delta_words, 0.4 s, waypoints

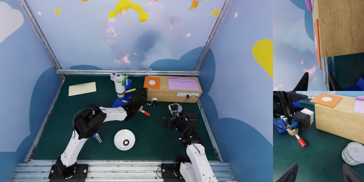R 211 730 408, -34 48 81, 92 0 38, 79. L 73 726 594, 40 16 90, -8 99 -14, 35. Camera 880, 2 77 63, 100 -2 0

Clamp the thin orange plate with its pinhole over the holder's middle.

R right 1 down 1 tipaway 0 open 1 L left 1 down 13 away 21 tipnear 1 ccw 2 tipleft 1 close 1
